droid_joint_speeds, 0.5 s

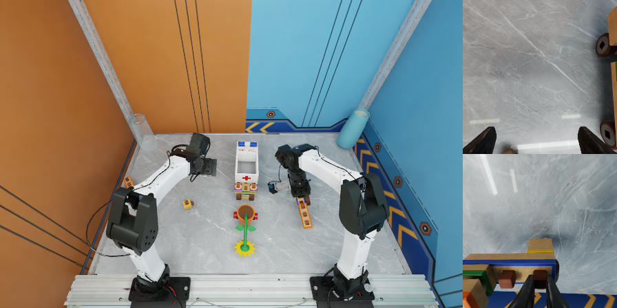R joints 23 110 86 -74 14 -66, 315 -214 89, -2 -28 -96, 100 1 -2, 13. L joints -20 99 78 -39 -7 -14, 413 184 136, 51 -4 -86, -7 -100 1, 84. Camera -135 58 871, 65 1 -76, 0 -100 -1

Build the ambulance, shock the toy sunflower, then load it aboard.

[0.00, 0.00, 0.00, 0.00, 0.00, 0.00, 1.00, 0.00, 0.00, 0.00, 0.00, 0.00, 0.00, 0.10]
